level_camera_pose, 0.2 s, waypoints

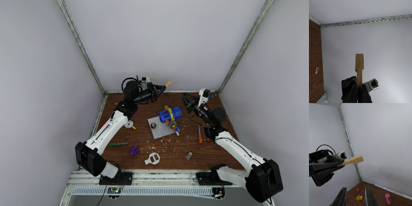R 154 499 464, -67 -31 67, 61 29 74, 28. L 41 471 498, 88 2 48, 7 -99 -10, 7. Camera 910, -1 77 64, 100 2 0
R539625366433469567561529574028 L510618374588502548507401490007

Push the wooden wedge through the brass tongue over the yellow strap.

R535621367427466560559512580027 L509614371591503542498401511000
